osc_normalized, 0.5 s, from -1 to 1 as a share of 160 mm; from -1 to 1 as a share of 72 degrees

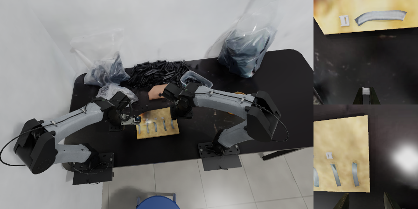R 158 -127 84, 6 6 -100, -1 -100 -6, 46. L 159 167 54, 9 -6 -99, -99 5 -10, 10. Camera -173 3 854, 47 -3 -88, -10 -100 -2

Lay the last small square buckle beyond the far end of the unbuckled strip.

[0.040, -0.841, 0.014, -0.054, 0.027, 0.112, -0.52, 0.007, -0.754, 0.002, -0.009, 0.056, 0.511, 1.00]
